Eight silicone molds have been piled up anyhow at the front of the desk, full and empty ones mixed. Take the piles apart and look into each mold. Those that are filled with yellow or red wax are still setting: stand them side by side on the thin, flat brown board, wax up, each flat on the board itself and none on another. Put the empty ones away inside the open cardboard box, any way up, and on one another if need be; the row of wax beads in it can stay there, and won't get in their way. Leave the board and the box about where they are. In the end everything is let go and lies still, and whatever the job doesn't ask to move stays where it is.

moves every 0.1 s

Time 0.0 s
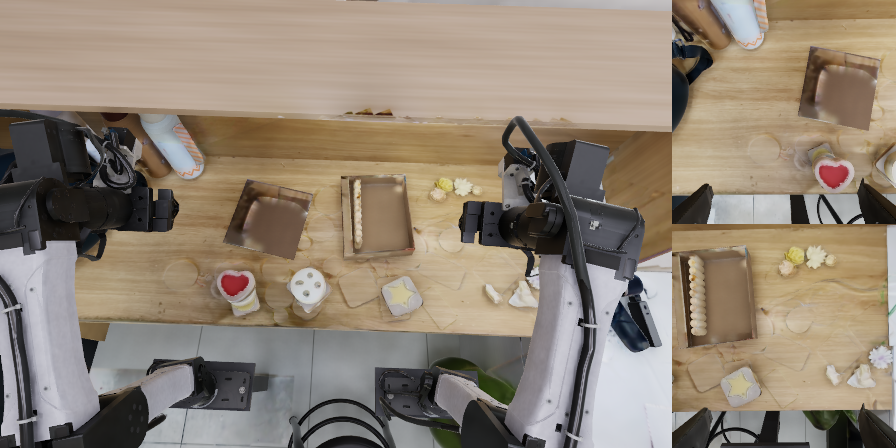C567 R568640309503590543600500494092 L422637316500588548600502496092

L508504499500502499500
L516507498499504499500
L536515494499509499500
L552518492500513500500
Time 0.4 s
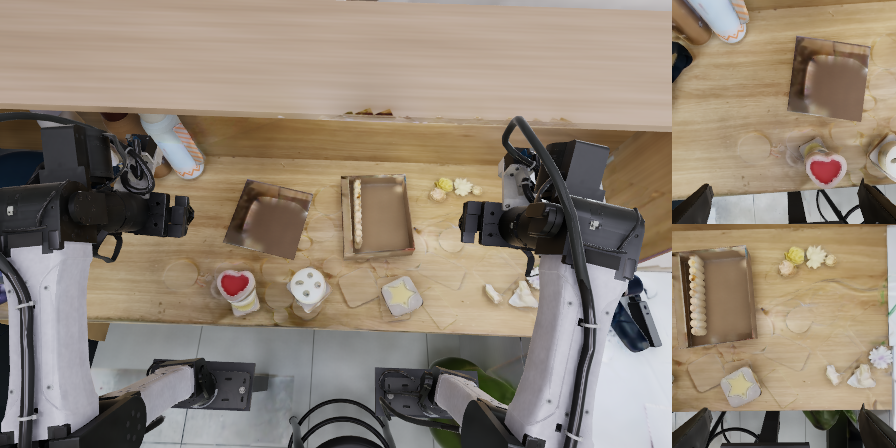C567 R568640309503590543600500494092 L427641315504589545600500490092

L563522488499515500500
L564524488499515501500
L564527489498514501500
L563529489498513501500
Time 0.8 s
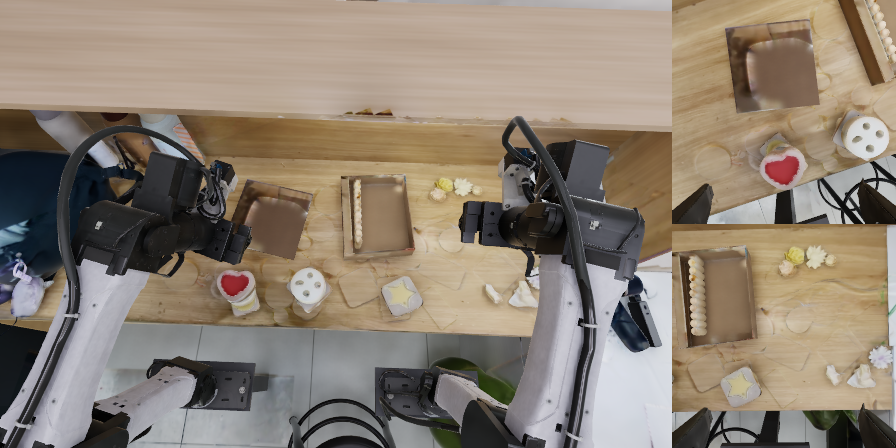C567 R568640309503590543600500494092 L454651309516591539593500463092

L563529489498512501500
L564530490498512502500
L564532491497513503500
L564533492497513503500
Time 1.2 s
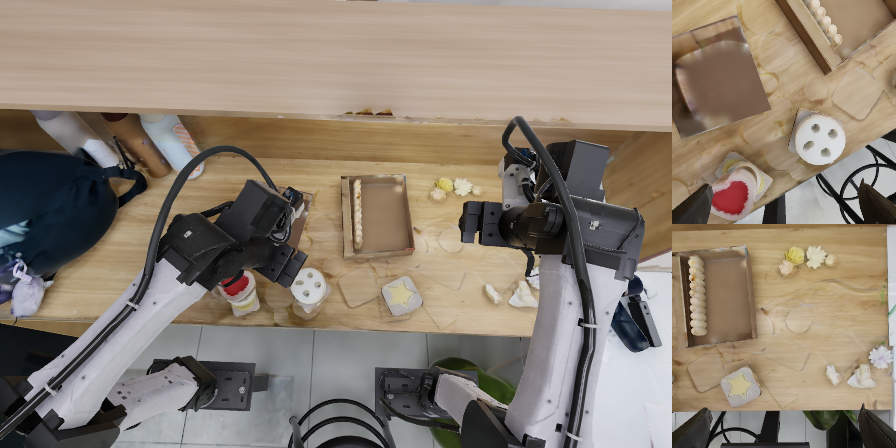C567 R568640309503590543600500494092 L478662304522592532583500444092

L565533491497514503500
L565533491498514503500
L566534491498515503500
L567532492499515503500
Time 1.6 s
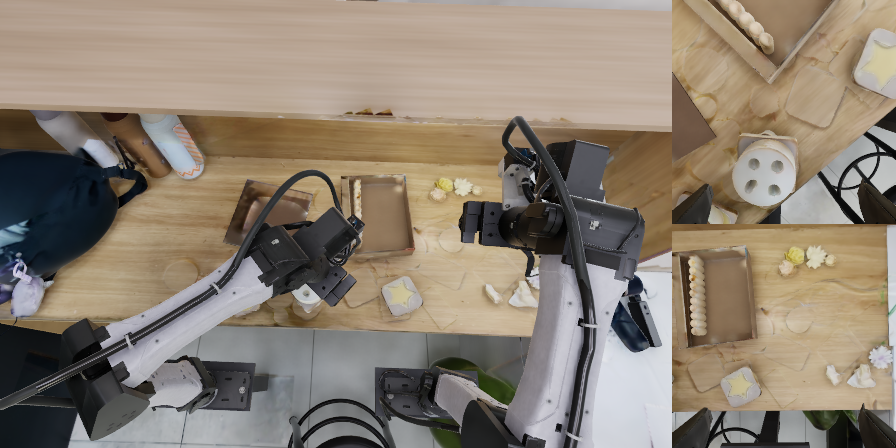C567 R568640309503590543600500494092 L500676298522595522570500428092

L570528494500516502500
L573523495501517500500
L572521496501517499500
L572522495500518499500
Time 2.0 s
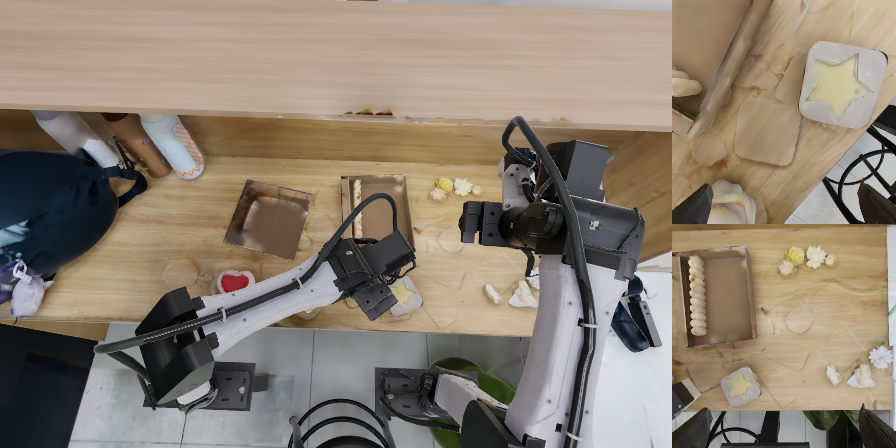C567 R568640309503590543600500494092 L522688294521596516556501417092

L563520495500517499500
L555517495500515498500
L540510498501511497500
L530504500501508497500
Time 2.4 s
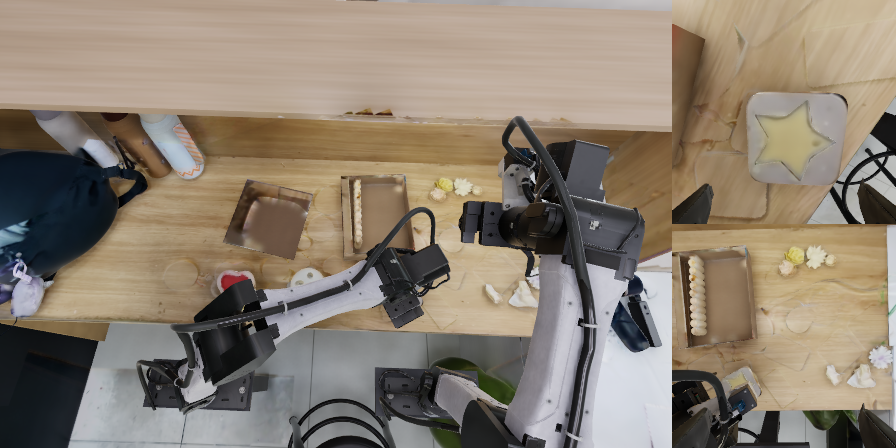C567 R568640309503590543600500494092 L536697292521597512544502410092

L520498501501505497500
L515495502501503496500
L512494501501502497500
L511494501501502497500
L511494501501502497500
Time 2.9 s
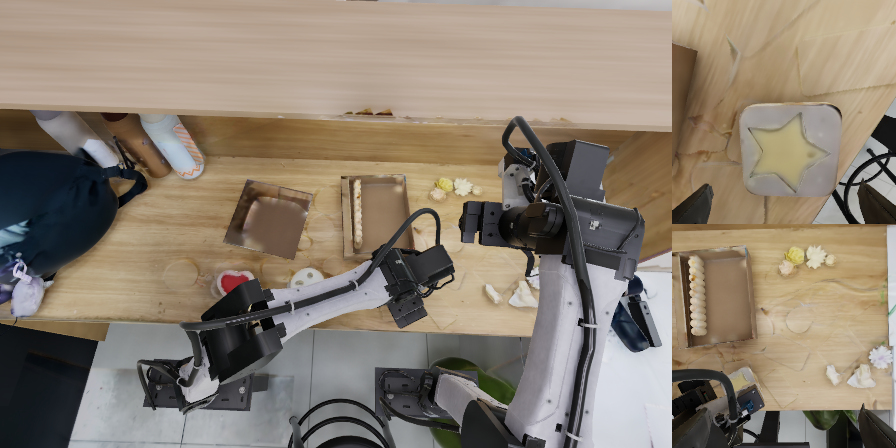C567 R568640309503590543600500494092 L538697292521597512542502409092

L510495501501502497500
L508496500500501497500
L506498500
L504499500
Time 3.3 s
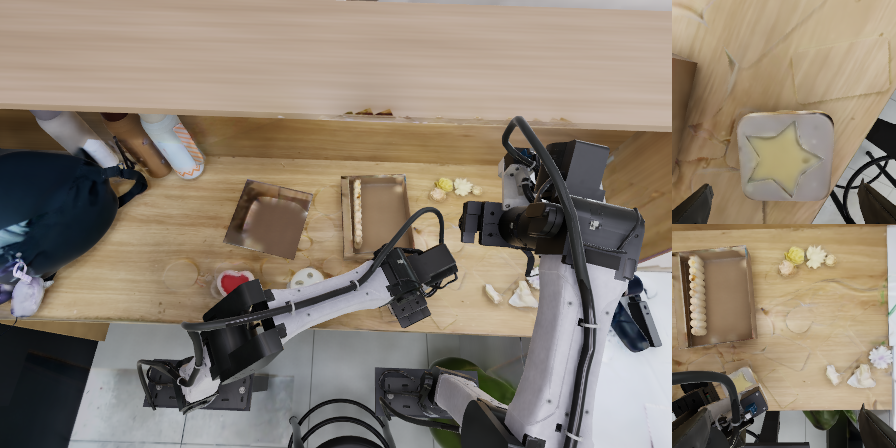C567 R568640309503590543600500494092 L540696292524596512541501409092

L502499501
hold
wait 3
L501507501
L502513502
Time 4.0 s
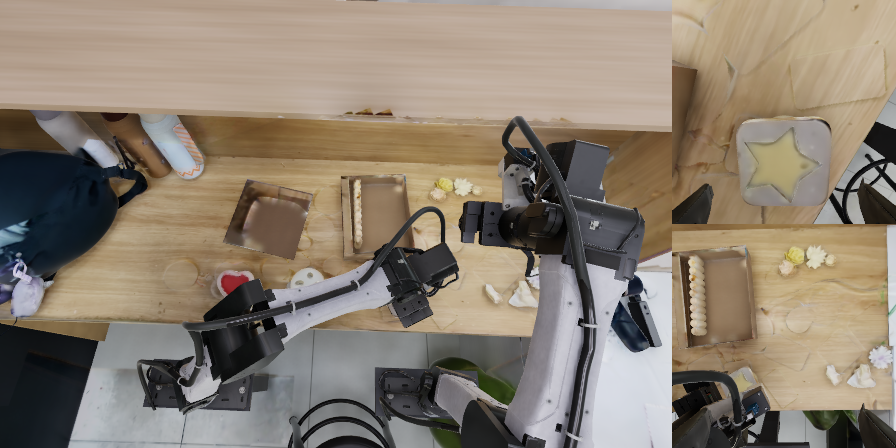C567 R568640309503590543600500494092 L541696292525596512541500409092

L500522501
L497530499499499502500
L492529497498499503500
L488527495498499505500
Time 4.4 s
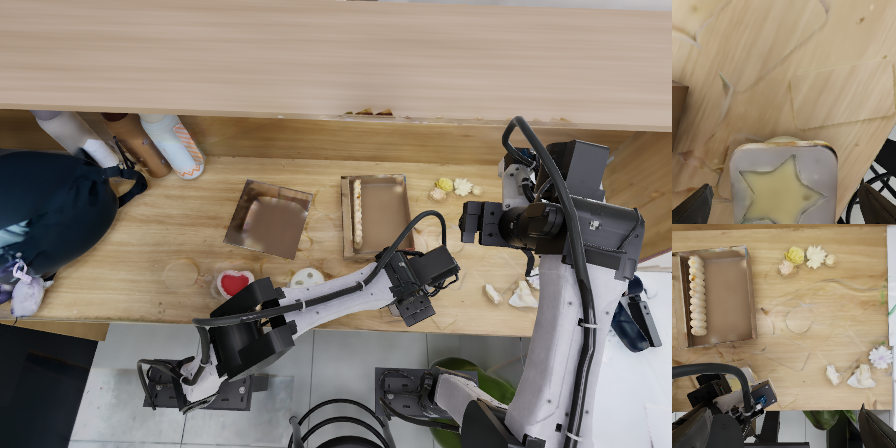C567 R568640309503590543600500494092 L544701294529595513541500409092

L489519496498499504500
L490514496498499504500
L489512496498499504500
L489512496498499504500
L489511496498499504500
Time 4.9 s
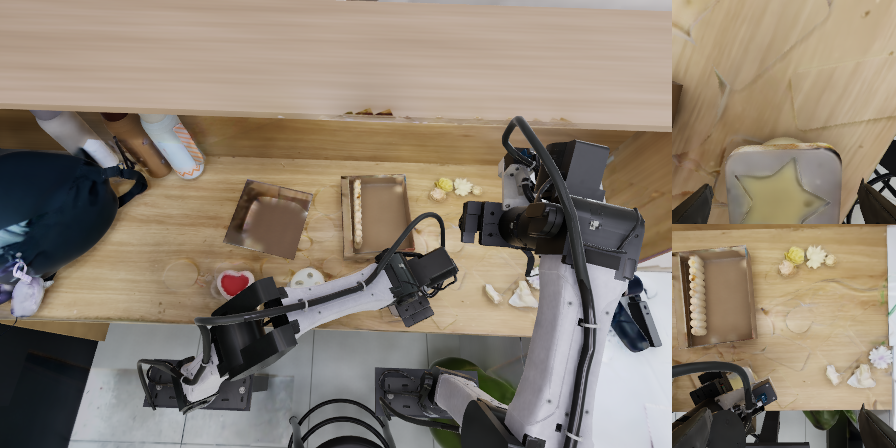C567 R568640309503590543600500494092 L544703294528595513541500409092

L489511496498499504500
L492508497499499503500
L495505498
L497502499
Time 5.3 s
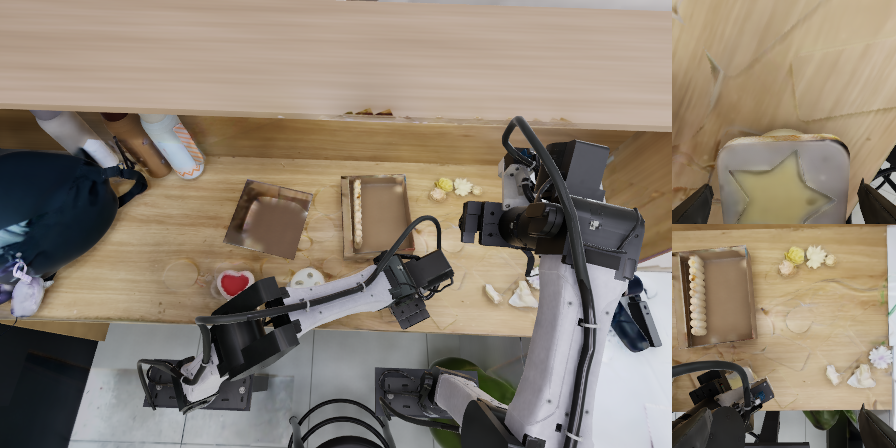C567 R568640309503590543600500494092 L542705293525596512541500409092

L498501500
hold
hold
hold
hold
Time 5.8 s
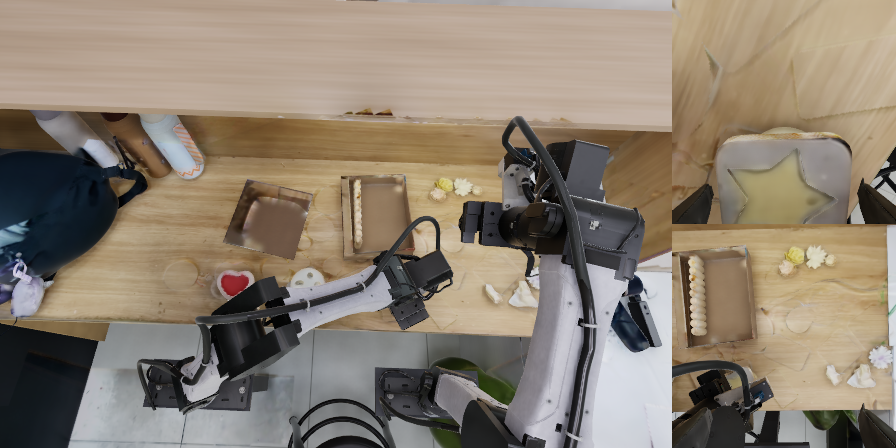C567 R568640309503590543600500494092 L541706293525596512542500409092

L500499500500500500474
L500499500500500500474
L500499500500500500487
L500499500500500500489
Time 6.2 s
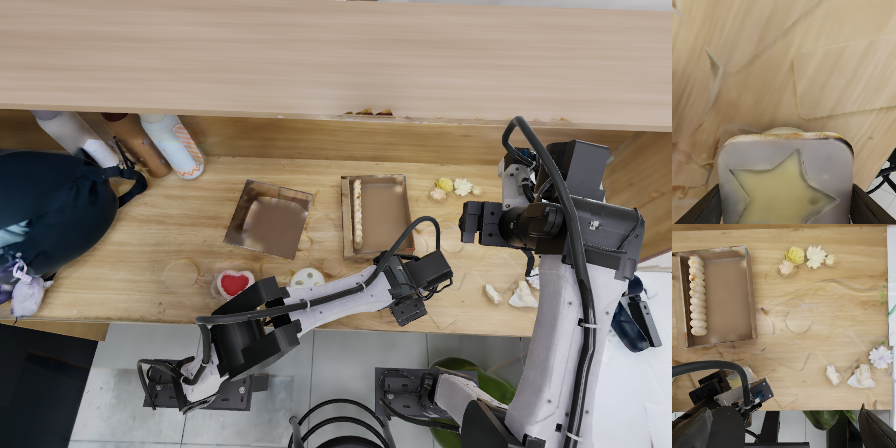C567 R568640309503590543600500494092 L541706293525596512542500409077

L500490500500500500490
L500481500500500500490
L491460506500496499490
L484441512501493497490
L470430523503487494490
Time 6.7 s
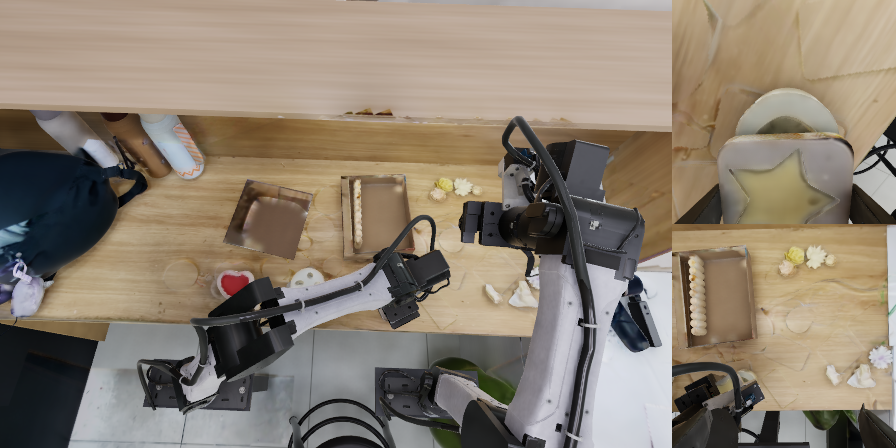C567 R568640309503590543600500494092 L534702291515599508544500410077

L461422537506480490490
L447431545507475490490
L434449543505473494490
L425471539503473498490
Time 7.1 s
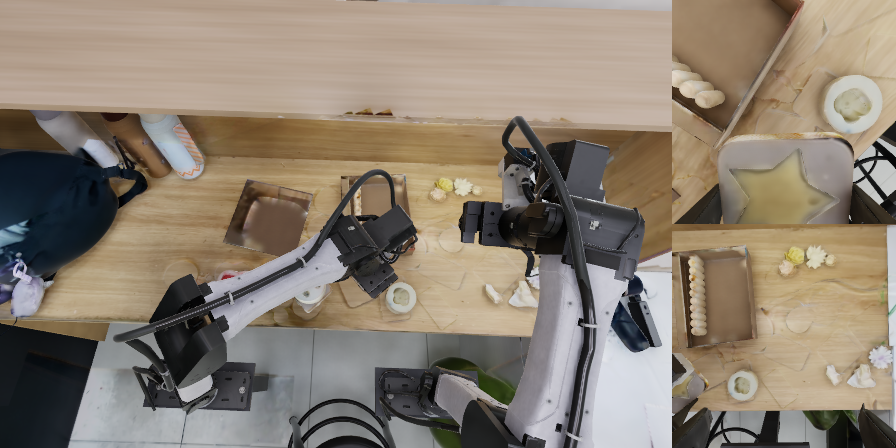C567 R568640309503590543600500494092 L517683304520597516565499424077

L424482539502473499490
L423490538503473500490
L424493538504473499490
L426504537504474499490
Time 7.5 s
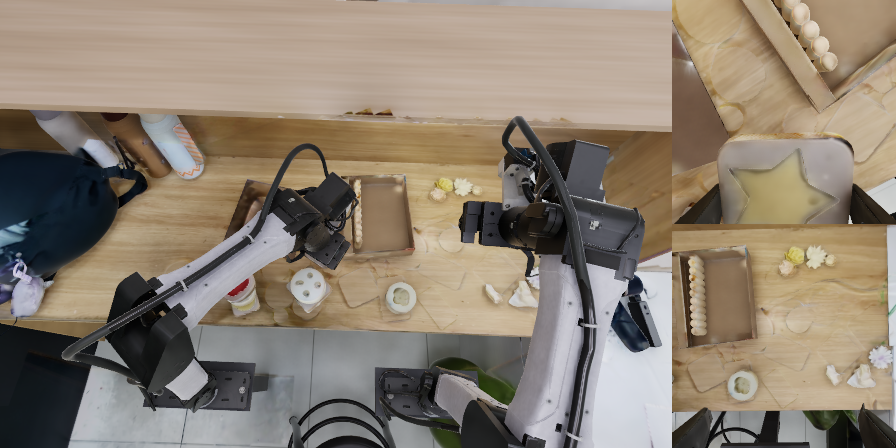C567 R568640309503590543600500494092 L492684317513597520585499448077

L429512537505475499490
L438528531504478500490
L446538526503481500490
L463541517503488500490
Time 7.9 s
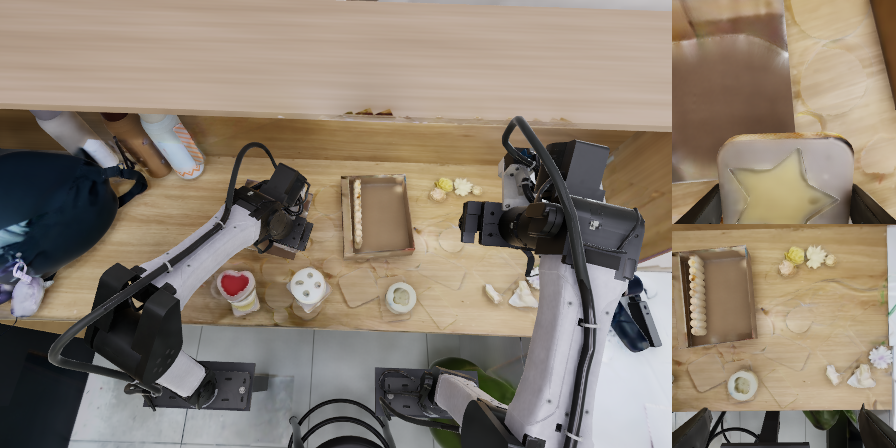C567 R568640309503590543600500494092 L473695328509596525595499469077

L475542511501492501490
L486535504499496502490
L490525502499497502490
L493510504
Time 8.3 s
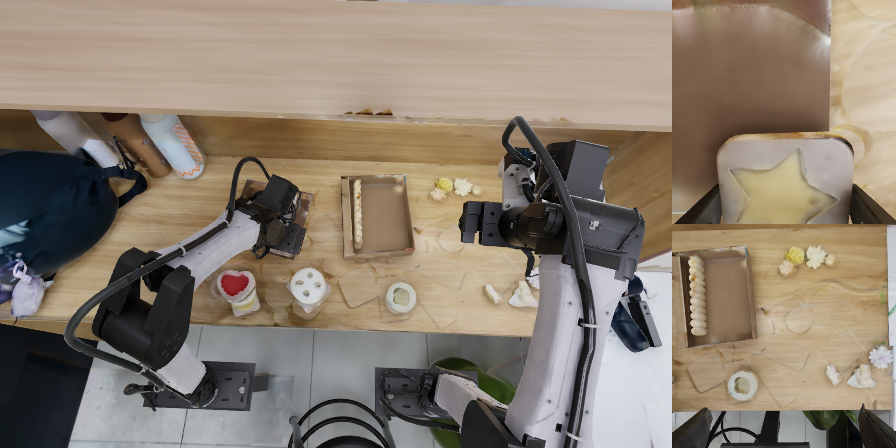C567 R568640309503590543600500494092 L470707328508597524596499473077

L495502505
L495500505
L494499505
L494499505
L494499505
L495499504
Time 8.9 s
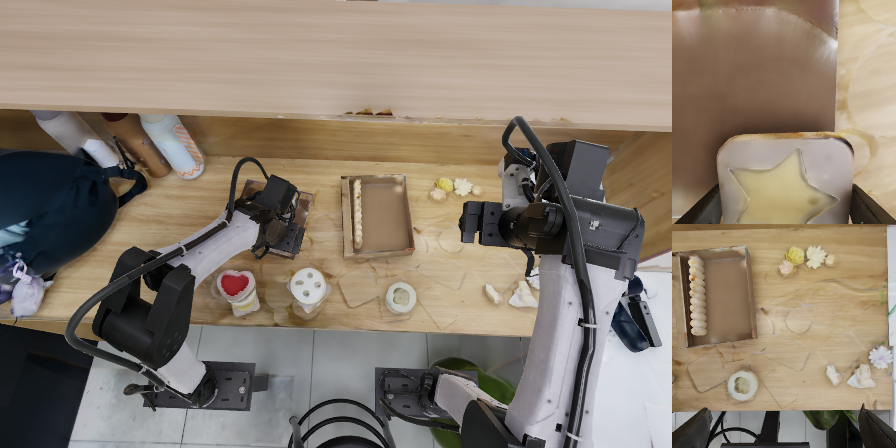C567 R568640309503590543600500494092 L469707329507596525597499474077

L497499503
L499500502
hold
hold
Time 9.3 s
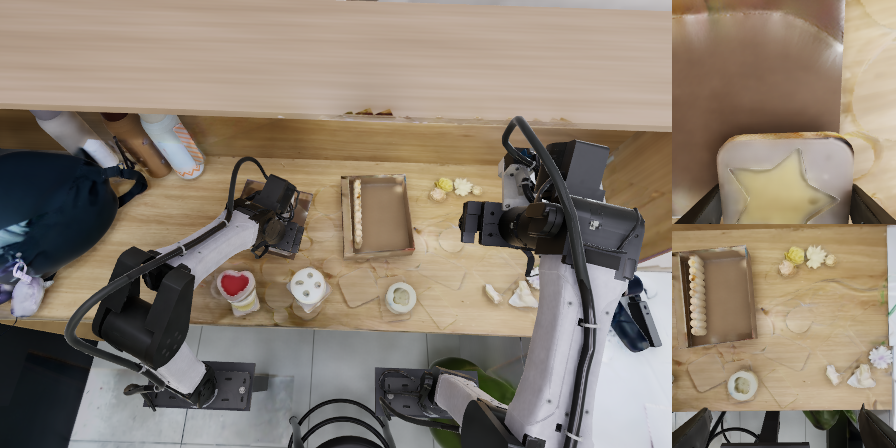C567 R568640309503590543600500494092 L468707330507596526597500475077

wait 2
R496507498499499500500 L499505501
R493515495499498499500 L497509502
R484534489497495499500 L497512501
R474546482496492499500 L497513498
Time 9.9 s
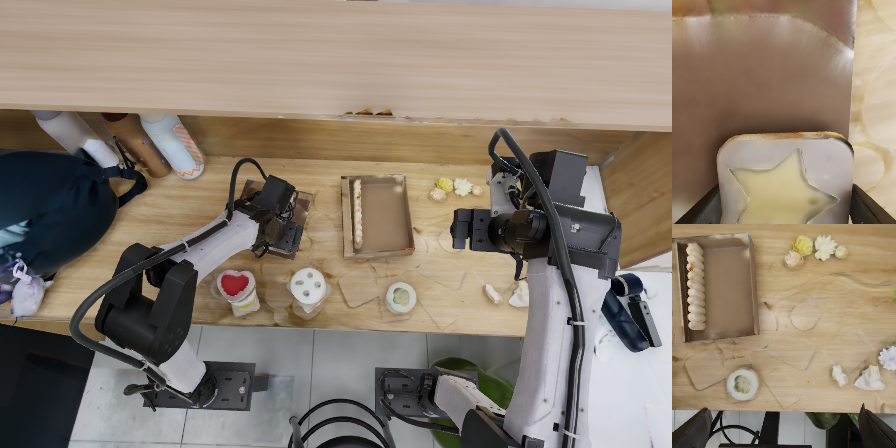C567 R565648308500592540600501498092 L468709331507596527597500476077

R469556477495491499500 L500508498
R469561476495491499500 L500504497
R469564476495492499500
R469565476494493499500
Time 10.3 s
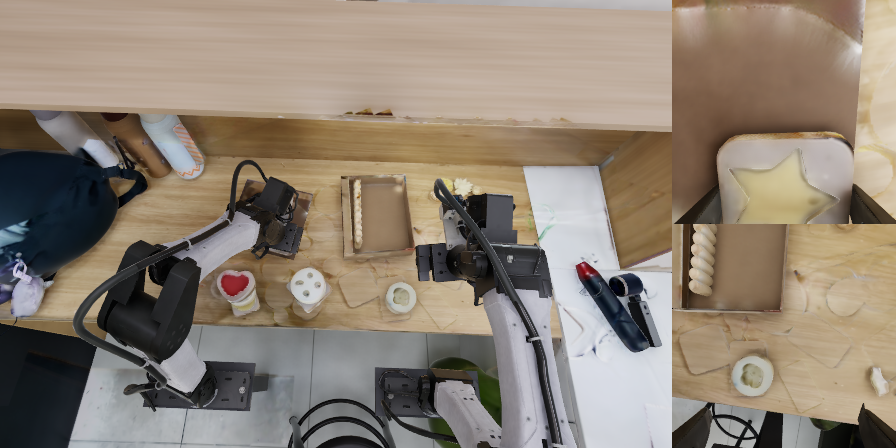C567 R555667302496593535599501510092 L467711331506596526597500476077

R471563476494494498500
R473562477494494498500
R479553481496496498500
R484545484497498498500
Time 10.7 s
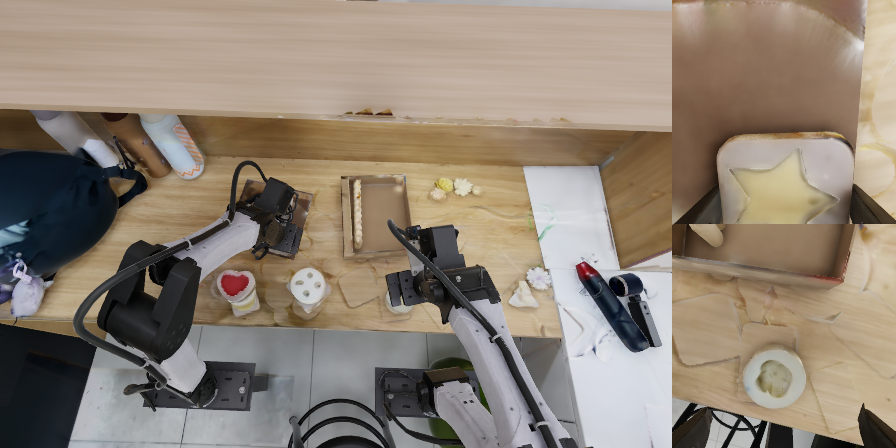C567 R543690295493596528598501522092 L467711330506596526597500476077

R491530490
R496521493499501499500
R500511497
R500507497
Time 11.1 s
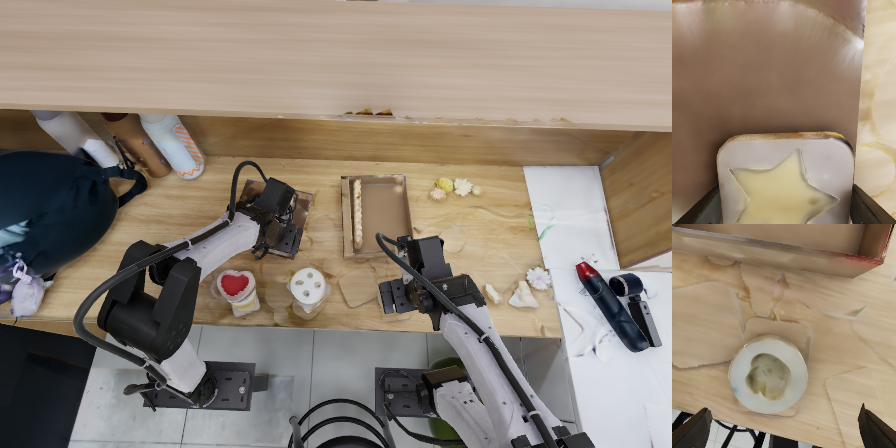C567 R541696293493596527597501523092 L467711330506596526597500475077

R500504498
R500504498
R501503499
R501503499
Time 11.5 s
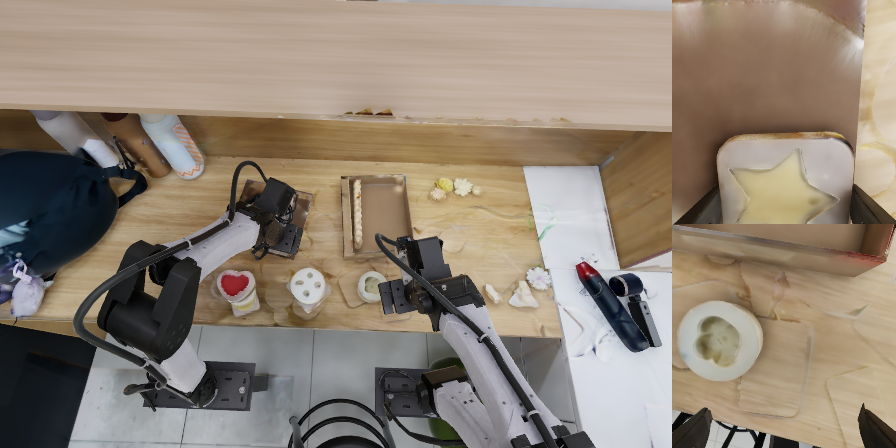C567 R541697293493596527597501522092 L467711330506596526597500475077

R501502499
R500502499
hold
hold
